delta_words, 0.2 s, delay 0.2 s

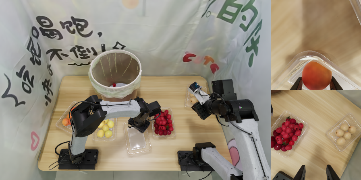R 292 654 337, -17 86 48, 83 -14 55, 34. L 27 865 305, -2 100 -3, 80 0 -60, 43. Camera 898, 1 84 54, 100 -1 0

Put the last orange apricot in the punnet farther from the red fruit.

R right 0 open 1 L right 1 down 8 away 2 tipaway 1 tipright 1 close 13
